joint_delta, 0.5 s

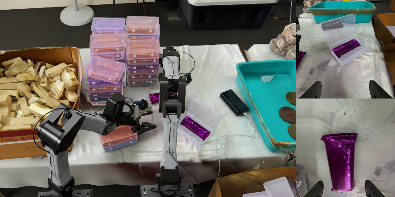R joints -6 138 123 -69 -1 76, 489 -247 65, 10 1 -99, -98 -15 -10, 62. L joints -38 102 45 30 41 19, 279 -158 130, 13 -93 -34, -99 -14 -1, 71. Camera -433 -86 1138, 63 -5 -77, -7 -100 1

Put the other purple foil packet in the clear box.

R503513519503495490500 L500500500500500500499
